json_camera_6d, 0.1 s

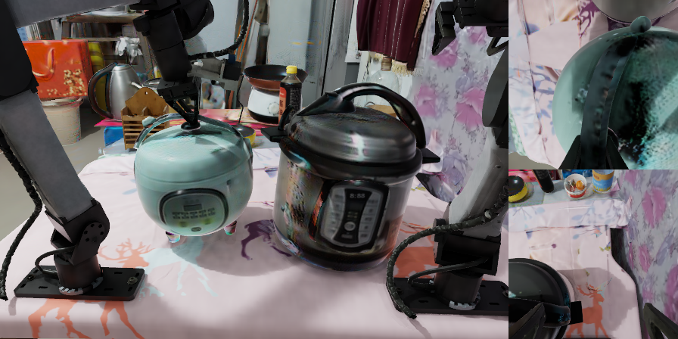R 366 -211 628, 2 41 91, 100 2 -3, 93. L -118 -103 698, 21 77 60, 3 61 -80, 22. Camera 437, 1 -91 -41
{"right": {"position": [0.366, -0.211, 0.628], "rotation": [0.031, -0.913, 0.408, 0.999, 0.019, -0.034], "gripper": 0.093}, "left": {"position": [-0.118, -0.103, 0.698], "rotation": [0.977, -0.185, -0.108, 0.027, 0.606, -0.795], "gripper": 0.022}}

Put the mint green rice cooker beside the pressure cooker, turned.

{"right": {"position": [0.366, -0.211, 0.628], "rotation": [0.031, -0.913, 0.408, 0.999, 0.019, -0.034], "gripper": 0.093}, "left": {"position": [-0.097, -0.086, 0.696], "rotation": [0.969, -0.160, -0.190, -0.071, 0.554, -0.830], "gripper": 0.000}}
